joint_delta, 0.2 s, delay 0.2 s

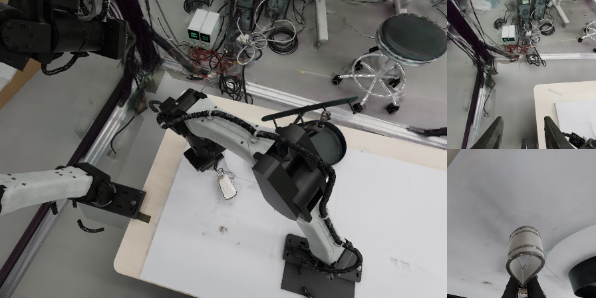R joints 65 130 106 -81 -2 11, 155 33 44, -14 -21 -97, 81 -59 1, 10. L joints -13 67 83 -61 -8 -6, 301 262 315, 71 -2 -70, -6 -100 -3, 44. Camera -32 -50 704, 35 9 -93, 26 -96 0

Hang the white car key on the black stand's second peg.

R485173224651581551490 L500500500500500500501
